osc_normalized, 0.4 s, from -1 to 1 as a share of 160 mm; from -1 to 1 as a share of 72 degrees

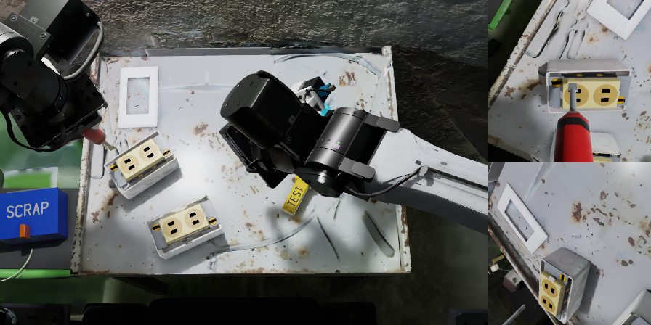R 262 27 816, 38 46 -80, -57 -56 -60, 0. L 264 234 852, 9 -5 -99, 57 -82 9, 22. Camera -1 -8 1504, 31 4 -95, 1 -100 -3

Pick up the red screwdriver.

[0.000, 0.000, 0.000, 0.000, 0.000, 0.000, 1.00, 0.010, -0.005, -0.004, -0.001, 0.000, 0.001, 0.78]
